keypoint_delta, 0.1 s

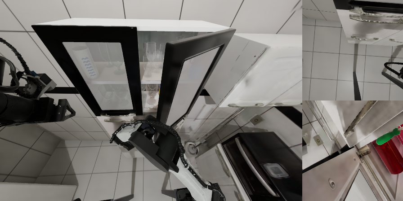R 30 542 264, 73 37 58, -37 -50 78, 0. L -325 271 188, -4 88 47, 99 -2 12, 94. Camera 582, 1 72 70, 100 -2 0

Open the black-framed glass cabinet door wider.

R507500493506504489508503490
